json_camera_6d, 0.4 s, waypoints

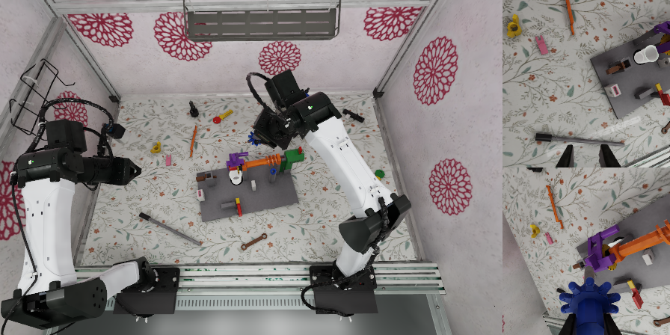R 23 -86 724, -45 12 89, 79 53 32, 17. L -319 8 708, 33 2 95, 94 10 -33, 21. Camera 905, -2 -44 -90
{"right": {"position": [0.023, -0.086, 0.724], "rotation": [0.427, -0.842, 0.330, 0.787, 0.526, 0.322], "gripper": 0.017}, "left": {"position": [-0.319, 0.008, 0.708], "rotation": [0.105, -0.994, -0.012, 0.940, 0.103, -0.327], "gripper": 0.021}}

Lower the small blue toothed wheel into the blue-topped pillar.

{"right": {"position": [0.061, -0.056, 0.772], "rotation": [0.309, -0.882, 0.356, 0.945, 0.326, -0.012], "gripper": 0.000}, "left": {"position": [-0.324, 0.018, 0.708], "rotation": [0.113, -0.993, 0.046, 0.946, 0.093, -0.310], "gripper": 0.021}}
